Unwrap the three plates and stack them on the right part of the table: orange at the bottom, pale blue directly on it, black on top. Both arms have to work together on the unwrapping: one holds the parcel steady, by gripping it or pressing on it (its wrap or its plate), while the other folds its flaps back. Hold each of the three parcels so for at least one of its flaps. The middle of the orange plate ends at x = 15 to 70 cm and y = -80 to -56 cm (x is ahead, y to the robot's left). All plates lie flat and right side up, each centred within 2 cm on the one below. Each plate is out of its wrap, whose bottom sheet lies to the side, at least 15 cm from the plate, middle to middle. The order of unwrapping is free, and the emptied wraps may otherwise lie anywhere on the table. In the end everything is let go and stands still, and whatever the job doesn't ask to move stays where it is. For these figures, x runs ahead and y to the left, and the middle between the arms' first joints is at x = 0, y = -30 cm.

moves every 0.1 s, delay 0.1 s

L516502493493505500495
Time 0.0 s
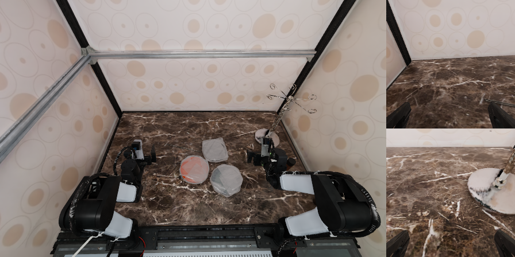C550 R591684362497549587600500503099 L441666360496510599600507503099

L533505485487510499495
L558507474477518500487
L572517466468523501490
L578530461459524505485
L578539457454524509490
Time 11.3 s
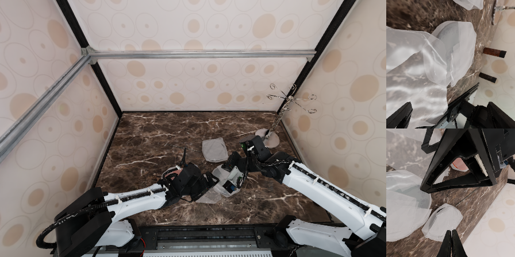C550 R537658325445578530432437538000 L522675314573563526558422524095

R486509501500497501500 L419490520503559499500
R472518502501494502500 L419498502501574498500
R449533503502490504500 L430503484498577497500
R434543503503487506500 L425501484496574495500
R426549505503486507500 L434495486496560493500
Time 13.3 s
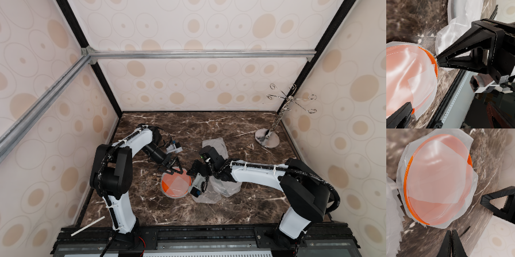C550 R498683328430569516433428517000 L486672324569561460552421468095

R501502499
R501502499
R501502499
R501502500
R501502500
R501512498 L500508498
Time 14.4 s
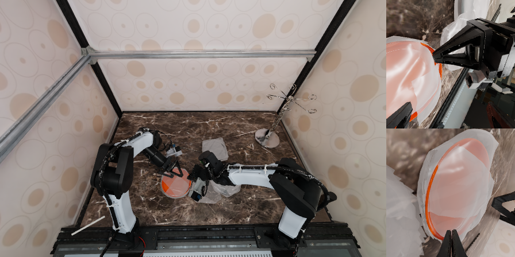C550 R498692327430570515432428517000 L486679322568560459553420471096

R504515501 L501518503
R506514500 L501510504
R507513500498502497500 L501504503
R508514499498502496500 L500503502
R508514499497502496500 L500503501
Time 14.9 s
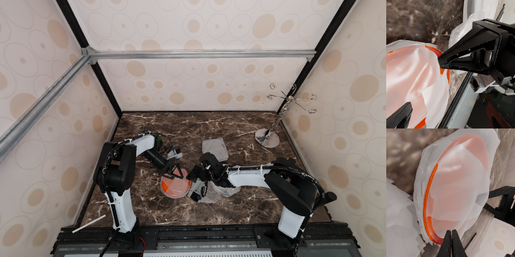C550 R497693327427566517435425514000 L486683322568561460553420470096

R508514499497502496500 L500503501
R508514499497502496500 L500502500
R508513498497502495500
R508513497497501495500
R508513497497501495500
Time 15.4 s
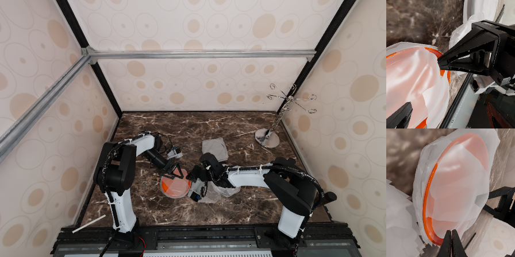C550 R497693327427566517436425515000 L486683322569561460552420469096

R507512497497501496500
R506511496497501496500
R506510496497501496500
R506510496497501496500
R507511497497501496500
R506510497498501496500
R506510496498500496500
R506510496498500496500
R506510497498501496500
R506510496498500496500
R506510497498500496500
R506510497498501496500 L504501497
R506510496498500496500 L508502493
R506510496498500496500 L512502490
R507510497498501496500 L514502489
R506510496498501496500 L514501490
R506510497498501496500 L513501492
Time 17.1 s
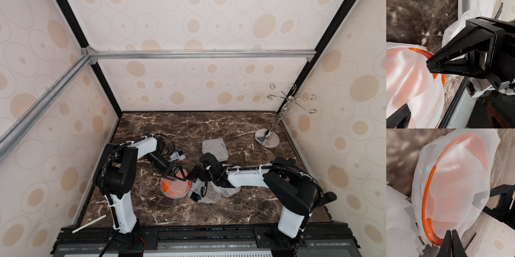C550 R497693327427566517436425514000 L491683319569560459551420469095

R507510497498501496500 L511492491
R507510497498501496500 L508484489
R507510497498501496500 L504472482
R507510497498501496500 L502460477
R507510497498501496500 L499455466
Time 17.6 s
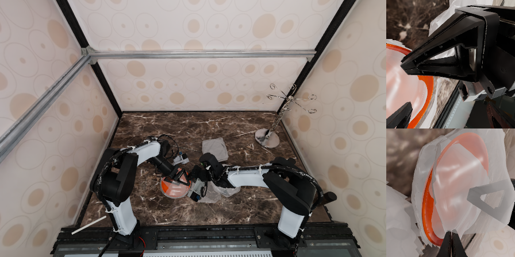C550 R497693327426565517436424514000 L494679313568561460552421467096

R507510496498501496500 L496456455
R506510496498500496500 L493471445496498500500
R507510496498501496500 L492484441495498500500
R507510496497501496500 L493502445495497500500
R507510496497501496500 L495513452496497499500
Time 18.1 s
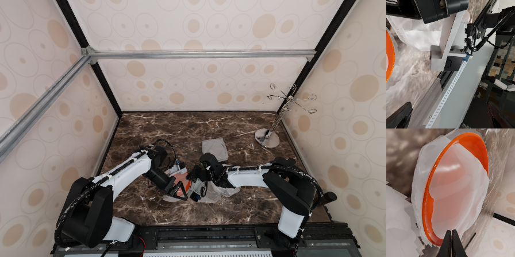C550 R497693327426565517436424514000 L491672291566563459553422466096

R507510496497501496500 L499518469499497498500
R506510496497500496500 L502518482500497497500
R507510496497500496500 L506508497502496495500
R507510496497500496500 L507499504503497495500
R503503498497500496500 L508482515503496494500
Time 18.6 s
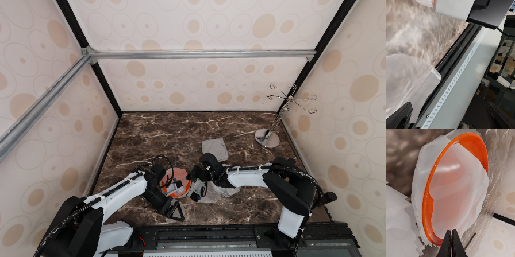C550 R497693327426565517436424514000 L489681280565563457555423469096

R500495500498500496500 L507469520502495495500
R501480500498501496500 L499472533502484495473
R502465500498501497500 L489481542501472495473
R504449497499505496500 L480494543499464496461
R502432494501508497500 L478501542499462497475
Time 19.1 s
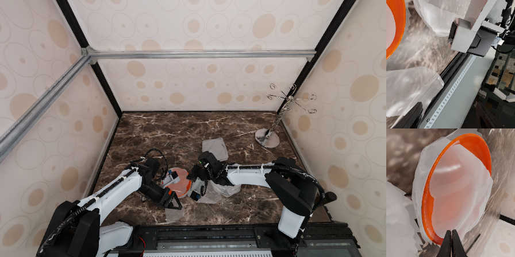C550 R500692326434574514429433520000 L485678292574563476560423480057

R500430485500523494514 L479504543500462496462
R496431477499537491507 L479504547502461496474
R495433474497548490516 L481502547503463496468
R499436477495556491510 L482500546504466496481
R504444486495553495531 L489496536504477497495
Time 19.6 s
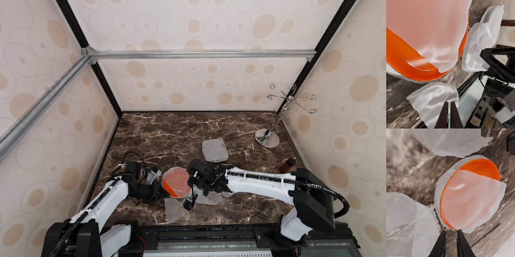C550 R502680312466590526426457552019 L476683305577563511562423513000

R506457490495547498523 L494493525504486497500
R504470496497532502512 L498491517504493498500
R497473501500520507500 L498491512504496499500
R487470504502510512500 L498491509504497499500
R477468505503505516500 L498492508504498499500
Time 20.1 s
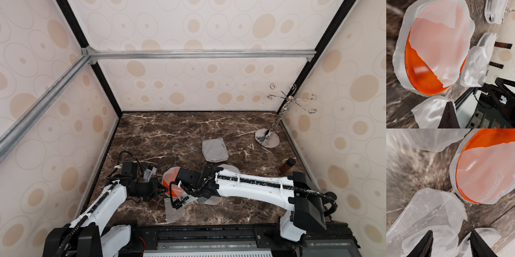C550 R511677308494595530446472579042 L475684309576562519559422519000

R472467506504502517500 L498492507503498499500
R469466507505501518500 L499494505
R471469506504500517500 L500495504
R478476504504499514500 L501495504
R485483502502499510500 L501495504
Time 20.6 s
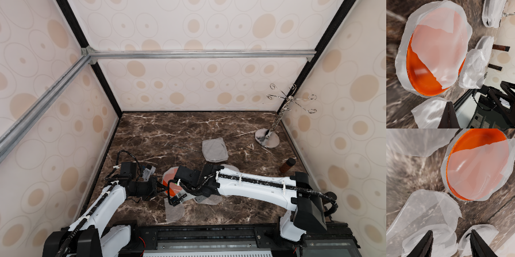C550 R506672309487594533450465580042 L474683310576562521559421519000

R489488501501499507500 L501496503
R493494500500499504500 L501498501
R497498500
hold
hold
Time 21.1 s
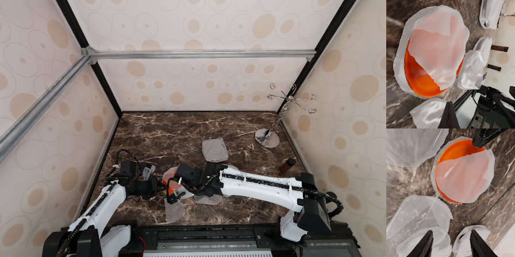C550 R503669309481592534453461579042 L474682311576561522558421518000

hold
hold
L500509501
L501518502
L501527501
L501533498
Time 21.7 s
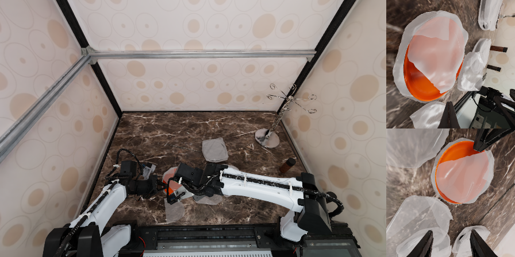C550 R503668309481592534452461579042 L475685313576561523558420517000

L500532498
L500529499
L500520500
L500512499
L500506499
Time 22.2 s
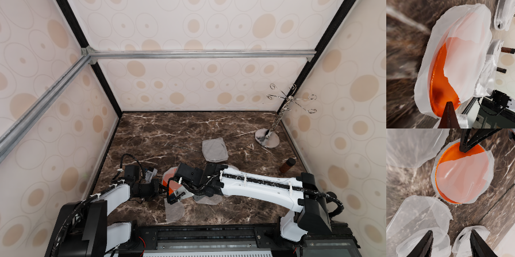C550 R503668309481592534452461579042 L475693313576561523558420517000

L500506496
L505507498
L509507501
L511501505
L510496509
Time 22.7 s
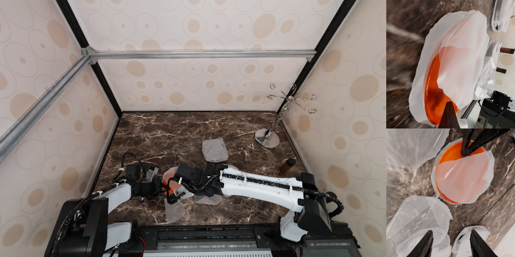C550 R503668309481592534452461579042 L477693314577560522557420516000

L507485513
L504477518500498502500
L505466525500498503500
L507462527499498503500
L512465534497498504500
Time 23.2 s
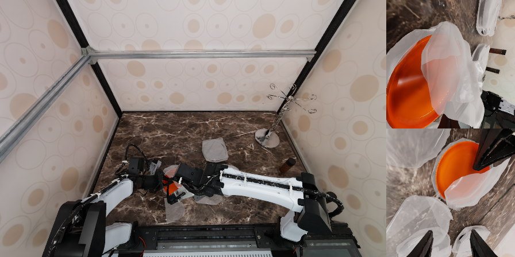C550 R503669309481592534452461579042 L481682322578558523556418513000

L514470539495498504500
L517484546494497504500
L518496551493497504500
L518512550494496504500
L518520552497496504500
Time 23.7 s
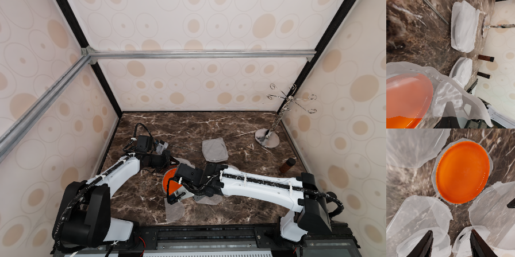C550 R503669309481592534452461579042 L489673341578559520557419515000

L513523546499496503500
L509521542501497503500
L504512529502497503500
L501506518503498503500
R495513492 L498492505503498503500
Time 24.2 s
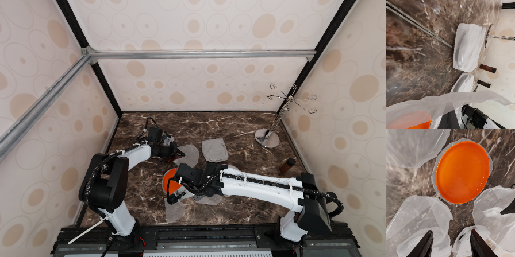C550 R503669309481592534452461579042 L493679353578560520557420519000

R490526483 L497482498502499503500
R486536477 L497459500507504505500
R481541475 L498437503512510506500
R483532486501502501500 L500432509523523508514
R488523496502503501500 L499442506529534511508
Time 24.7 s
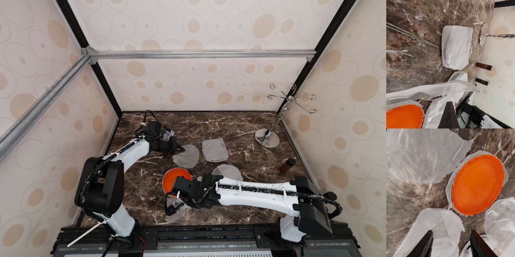C550 R501678300480593531449463578042 L494662357578559522560420503003

R492512503502504501500 L498472497532543513516
R494508504502503501500 L499499492532548514508
R496509503 L497521488532551513520
R496509503 L496524489534552510514
R498509502 L497520491538554506522
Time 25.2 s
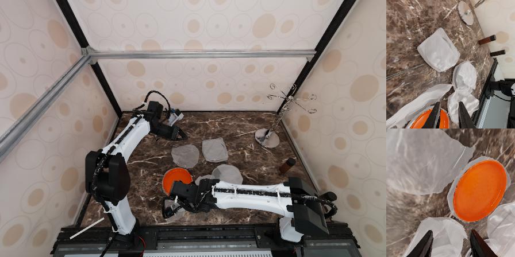C550 R499679301479592533452461579042 L495654360577563506552442438031

R499508501 L497516492540555503515
R500504500 L498515492540555501521
L497516492538555499514
L497516491532548498528
L497515490526541498521
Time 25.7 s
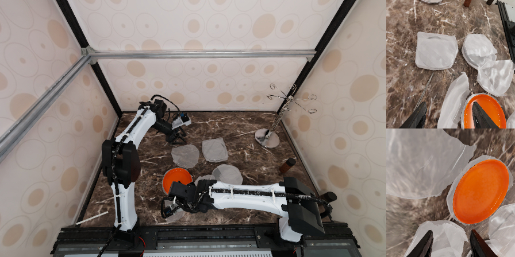C550 R499681301480592534452461579042 L496658362575565491499487401069

L497512487515528500511
L497508488507517501500
L496507490501509502500
L496508492498505503500
L496509493496503503500
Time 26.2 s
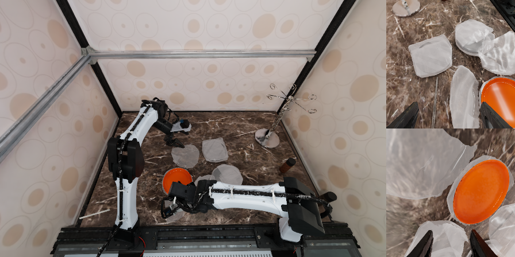C550 R499681301480592534452461579042 L495659361575565485477504403080

L496509494496502503500
L497509495496501503500
L498506496497500502500
L499503498
L499501499
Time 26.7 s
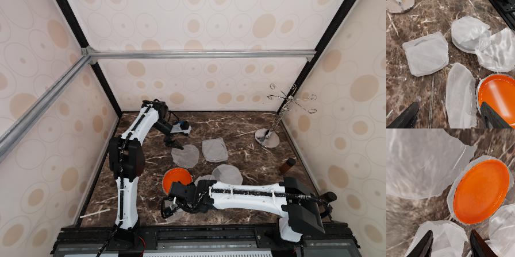C550 R499681301480592534452461579042 L495661360573566482475501403080

hold
hold
hold
R498511503500501500500
R496522507500502500500
R494532509
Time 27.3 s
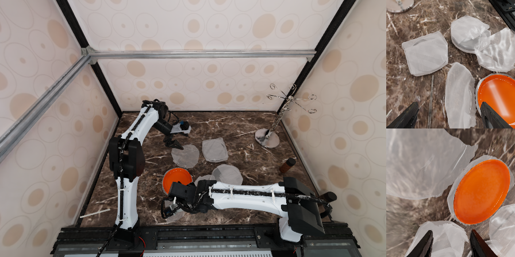C550 R499683301481592534452461579042 L495661360573566482475501403080

R492535511
R490530510501502502500
R488525510501502504500
R489514508501502504500
R492506507501501504500
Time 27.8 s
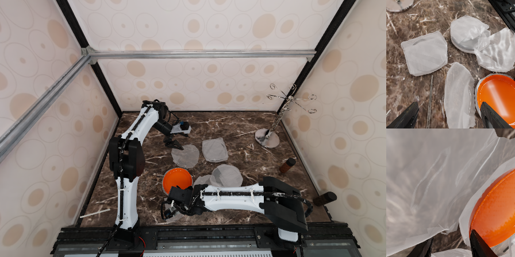C550 R497696303483592534452462579042 L494661359572566482475500403080

R495503505
R498504504
R499504504
R499504504
R500503503
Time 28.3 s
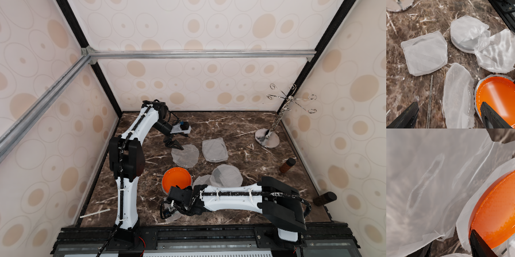C550 R496696303480592535454460579042 L494661359572566482475500403080

R501503501
R502503500
R502503500
R502503500
R502503499
R502502499
R502502499
R502503499
R502502499
R502502499
R499502505
R496503510
R496503510
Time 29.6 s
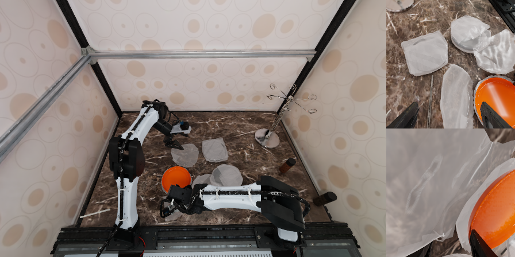C550 R495696305480591535454459579042 L494661359572566482475500403080

R499503505
R501503500
R502503498
R502503498
R502503499
R502502498
R501502499
R501502499
R500502499
R500502499
R500502499
R500502499
R500502499
R500502499
R500502499
R500502499
R500497499
R500492500
R500492500
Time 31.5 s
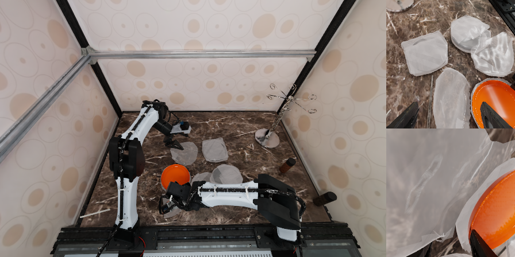C550 R494696307480591536454459579042 L494661359572566482475500403080

R500493500
R498493502
R497493505
R496493507
R495494508
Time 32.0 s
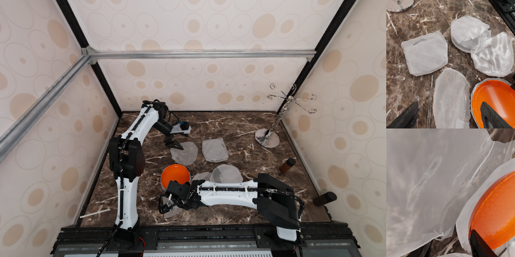C550 R494696307482592534453461579042 L494661359572566482475500403080

R496496506
R497497504
R498499502
R498500502
R498501502
R498502502
R498502502
R498502502
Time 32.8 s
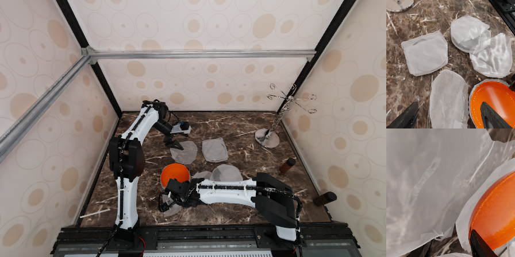C550 R493696309482592534453461580042 L494661359572566482475500403080

R499502502
R499502501
R499502501
hold
hold
